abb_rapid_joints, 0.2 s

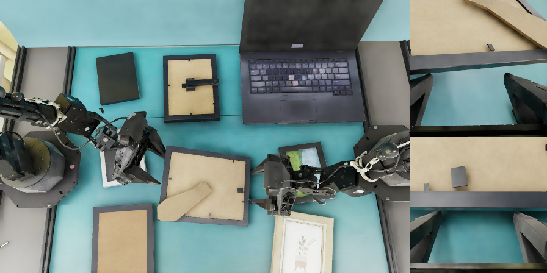R joints 17 12 55 37 -23 -19, -54 -95 14, 6 68 -73, 100 -9 -1, 65. L joints 24 1 66 69 -48 -46, -16 141 76, -43 -75 -51, -90 30 31, 65. Camera -161 32 830, 29 0 -96, -2 -100 0
T_ROB_R: MoveAbsJ [16.6,11.5,55.2,37.0,-22.6,-18.6], vmax, fine, tool0;
T_ROB_R: g_MoveTo 64.6;
T_ROB_L: MoveAbsJ [23.9,1.3,65.7,68.9,-48.4,-46.2], vmax, fine, tool0;
T_ROB_L: g_MoveTo 64.6;

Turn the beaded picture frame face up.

T_ROB_R: MoveAbsJ [16.6,11.6,55.2,37.0,-22.7,-18.6], vmax, fine, tool0;
T_ROB_L: MoveAbsJ [22.0,-3.7,63.4,71.8,-46.5,-51.9], vmax, fine, tool0;
